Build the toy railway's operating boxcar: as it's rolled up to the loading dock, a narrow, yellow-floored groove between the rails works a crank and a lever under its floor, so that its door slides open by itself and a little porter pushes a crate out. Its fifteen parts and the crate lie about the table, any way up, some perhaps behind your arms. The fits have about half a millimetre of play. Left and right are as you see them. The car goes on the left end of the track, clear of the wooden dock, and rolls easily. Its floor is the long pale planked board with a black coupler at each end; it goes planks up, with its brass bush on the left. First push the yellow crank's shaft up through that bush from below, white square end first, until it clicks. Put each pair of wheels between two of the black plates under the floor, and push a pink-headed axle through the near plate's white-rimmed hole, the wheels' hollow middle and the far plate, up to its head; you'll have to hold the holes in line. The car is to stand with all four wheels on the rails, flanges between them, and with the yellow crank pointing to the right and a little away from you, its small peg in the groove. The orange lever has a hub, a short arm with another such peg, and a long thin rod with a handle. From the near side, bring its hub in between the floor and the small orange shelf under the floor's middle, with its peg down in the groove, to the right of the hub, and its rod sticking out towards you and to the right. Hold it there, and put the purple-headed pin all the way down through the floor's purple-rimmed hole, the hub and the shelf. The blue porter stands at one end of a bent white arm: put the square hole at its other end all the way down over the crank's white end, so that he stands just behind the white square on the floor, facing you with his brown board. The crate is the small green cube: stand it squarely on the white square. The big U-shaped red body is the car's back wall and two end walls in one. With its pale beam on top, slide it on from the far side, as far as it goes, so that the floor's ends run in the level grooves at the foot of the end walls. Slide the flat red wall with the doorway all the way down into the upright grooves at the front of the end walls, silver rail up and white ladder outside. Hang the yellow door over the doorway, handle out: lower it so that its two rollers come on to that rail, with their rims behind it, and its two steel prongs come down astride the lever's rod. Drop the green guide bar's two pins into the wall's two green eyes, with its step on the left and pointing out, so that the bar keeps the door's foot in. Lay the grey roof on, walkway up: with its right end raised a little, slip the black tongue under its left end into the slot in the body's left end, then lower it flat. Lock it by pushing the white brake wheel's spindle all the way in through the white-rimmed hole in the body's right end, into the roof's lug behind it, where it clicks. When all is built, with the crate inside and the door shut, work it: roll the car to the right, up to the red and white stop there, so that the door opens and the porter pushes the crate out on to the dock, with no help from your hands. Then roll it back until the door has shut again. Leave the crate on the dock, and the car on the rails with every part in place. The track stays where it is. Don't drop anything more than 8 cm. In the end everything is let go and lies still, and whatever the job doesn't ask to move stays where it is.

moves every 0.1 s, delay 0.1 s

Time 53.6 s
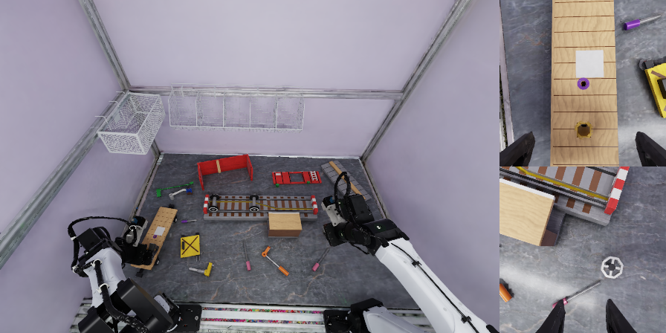C550 R571680326486591539596502529037 L407697319508586550598502482090

R495486511507499503500
R497490508504500502500
R499494505
R500498502
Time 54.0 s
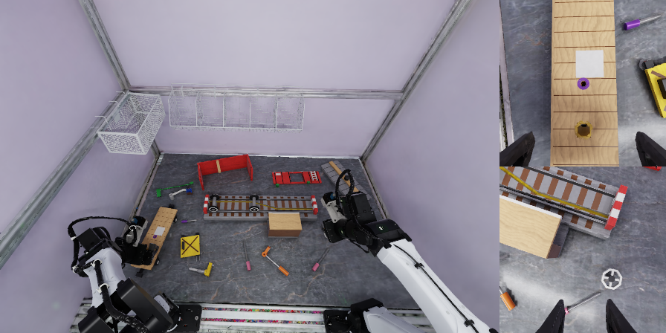C550 R569676330483588545595503531037 L407697319508586550598502482090

hold
R501502499
R501502499
R501502499
R501502499
R501501499
R501502499
R501501499
R501502499
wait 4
L496507508501500502500
L492514517503500503500
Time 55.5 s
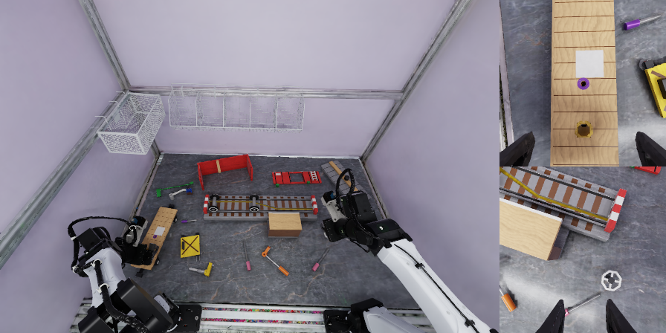C550 R569676330483587545595503531037 L407697319508586550598502482090

L493521520503499503500
L494523521502498503500
L497518516501498502500
L498515511500498500500
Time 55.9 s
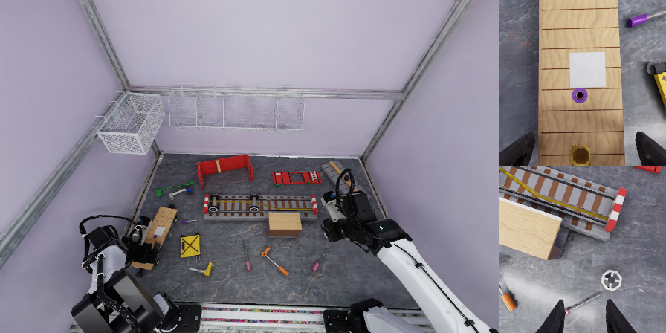C550 R569676330483588545595503531037 L409705323510587549598500481090

L496507507
L496503505
L496499504
L496499503
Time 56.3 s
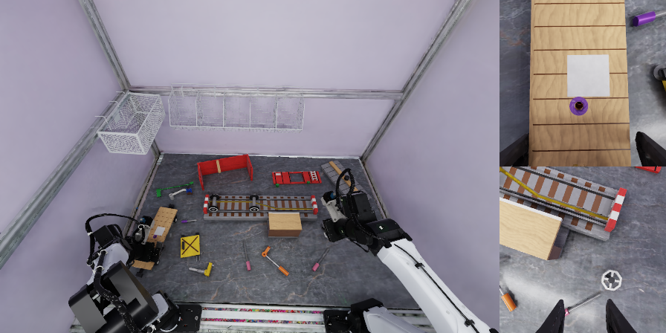C550 R569676330483588545595503530037 L409708324510587548598499482090

L497500502
L497500502
L498500502
L498500502
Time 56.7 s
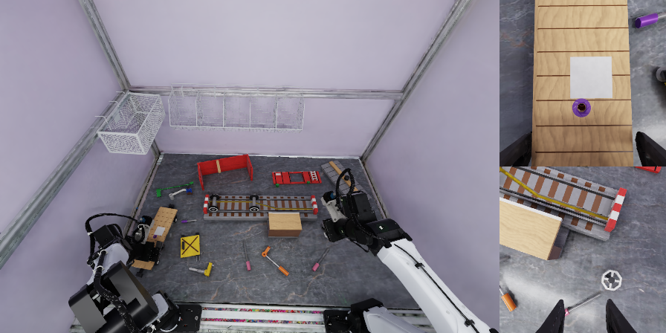C550 R569676330483588545595503530037 L408708325509587549598499482090

hold
hold
hold
hold
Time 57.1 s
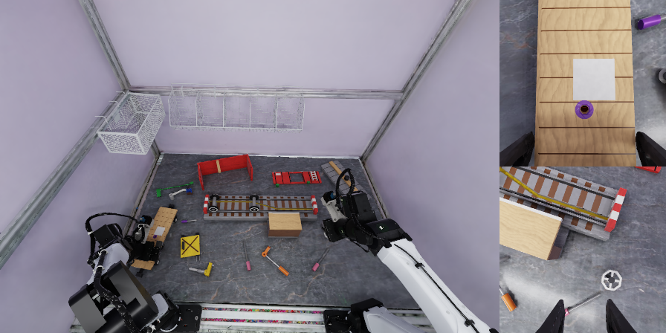C550 R569676330483588545595503530037 L408708325509587549598500483090

hold
L500499500500500500460
L500499500500500500460
L500499500500500500460
L500499500500500500460
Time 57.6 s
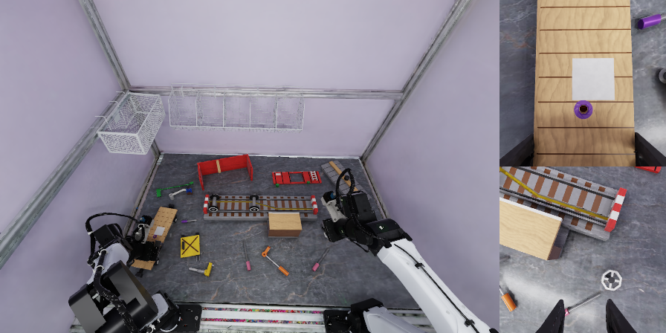C550 R569676330483588545595503530037 L408708325509587549598500483080

L500499500500500500460
L503488497499500499490
L505478493497500497490
L502471497499500499490
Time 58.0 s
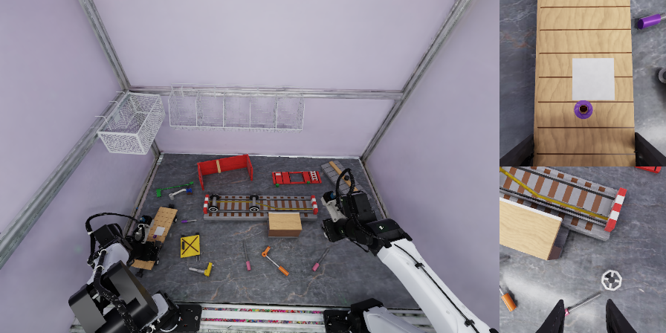C550 R569676330483588545595503530037 L408707325509587548598499483080

L496468503502500502490
L494475507504500503490
L495482506504500502490
L496487505504500502490
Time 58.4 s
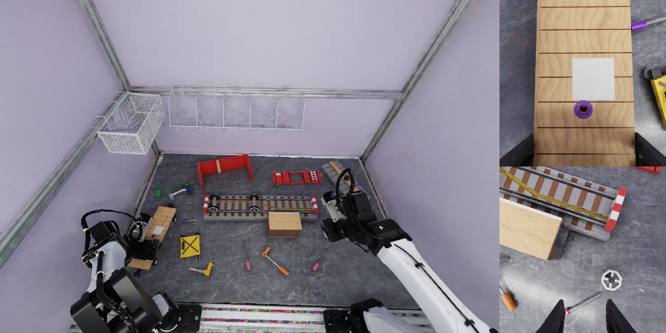C550 R569676330483588545595503530037 L409702324510588546599498483080

L496487506504500502490
L495487507505500502490
L495487507505500503490
L495488507504500502490
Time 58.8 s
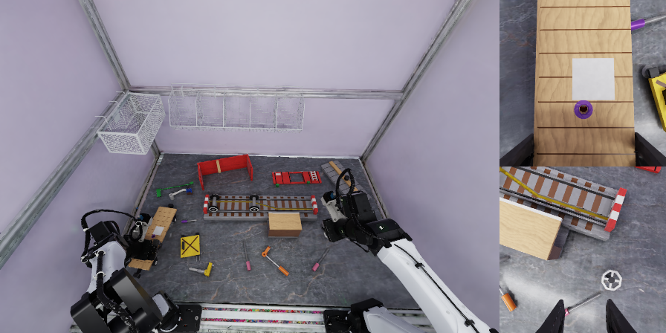C550 R569676330483588545595503530037 L409702323510588546599498483080

L496490506504501502490
L498495505
L501499502
hold
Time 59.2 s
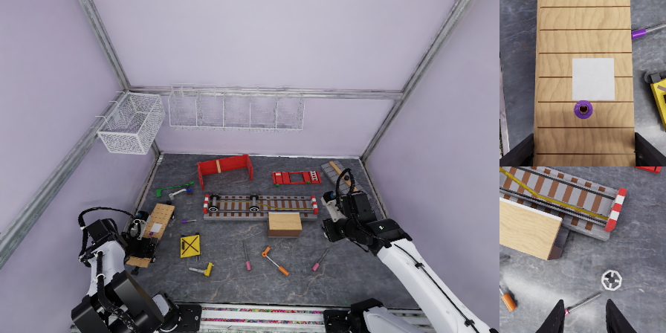C550 R569676330483588545595503530037 L408699325508587548599501483080

hold
hold
hold
hold
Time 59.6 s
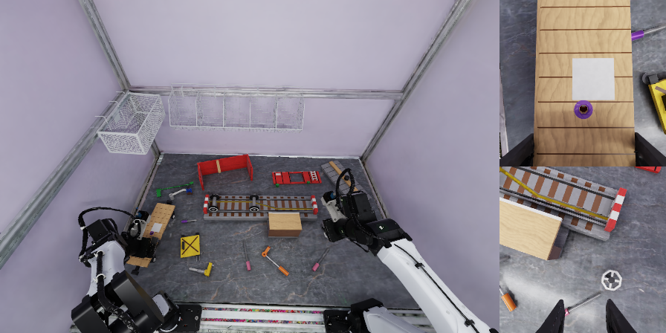C550 R569676330483588545595503530037 L408699325509587549598500483080

hold
hold
hold
hold
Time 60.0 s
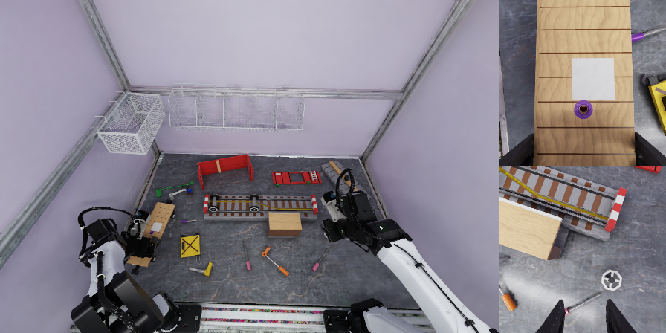C550 R569676330483588545595503530037 L408698325508586550598501482080

hold
R490494506504493505500 L513492496495504498490
R479488513508486510500 L525482494491509497490
R468481519514475514500 L538460502491519502490
R461477523519466515500 L544442512494527508490
R459475522524460515507 L552436515498534513490
